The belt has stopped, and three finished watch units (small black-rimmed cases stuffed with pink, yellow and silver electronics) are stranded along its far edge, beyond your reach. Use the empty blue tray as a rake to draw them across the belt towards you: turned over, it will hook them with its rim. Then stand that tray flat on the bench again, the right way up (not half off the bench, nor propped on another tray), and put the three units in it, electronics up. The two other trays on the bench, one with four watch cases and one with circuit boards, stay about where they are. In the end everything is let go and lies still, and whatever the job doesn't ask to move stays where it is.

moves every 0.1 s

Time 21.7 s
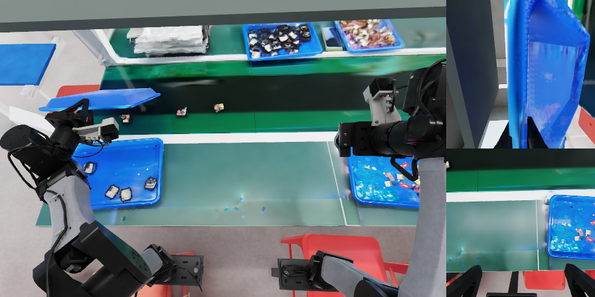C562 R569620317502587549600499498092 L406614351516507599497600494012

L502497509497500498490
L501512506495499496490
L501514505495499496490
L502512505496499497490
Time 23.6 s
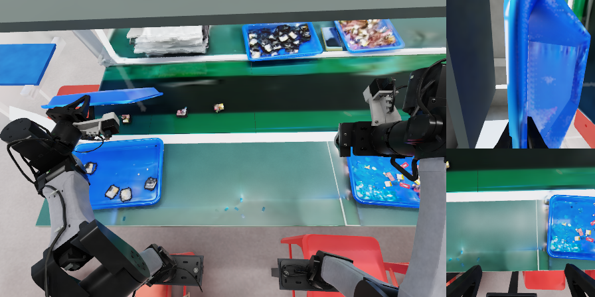C562 R569620317502587549600499498092 L406615353515510598505599489012

L525485493493503467490
L535474489492504460490
L543462485493505459490
L545455483494505461490
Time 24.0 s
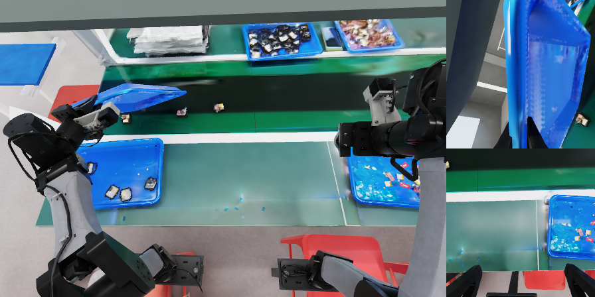C562 R569620317502587549600499498092 L414612352521513597539590479012

L546463482492505461490
L545474483489506459490
L546488483485506458490
L546494482482506458490
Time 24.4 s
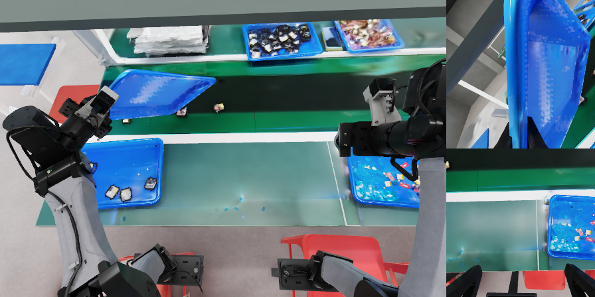C562 R569620317502587549600499498092 L424605349528514595564571471012

L547501482479505459490
L546505481478505460490
L546513481475504461490
L544520481473503463490
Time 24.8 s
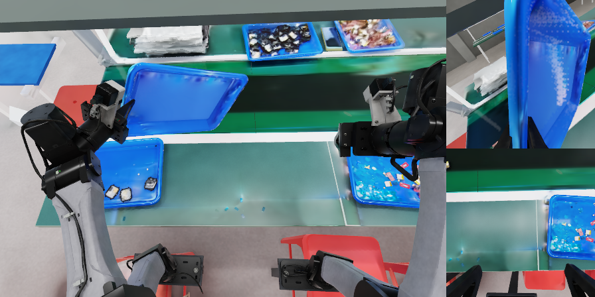C562 R569620317502587549600499498092 L438609345540523589583532454012

L544529481471503465490
L543536481469502466490
L542546480466501468490
L542554480463501470490
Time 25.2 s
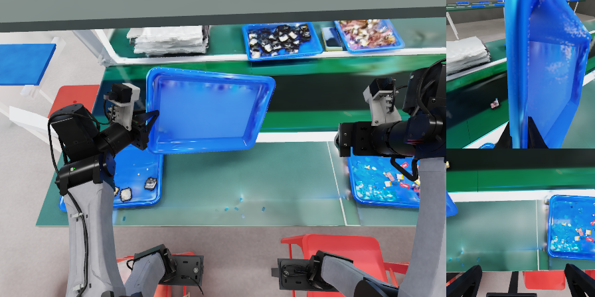C562 R569620317502587549600499498092 L451619342552534579585493447012

L542560479461501472490
L542562480460501473490
L541566481458501474490
L541568481457501476490
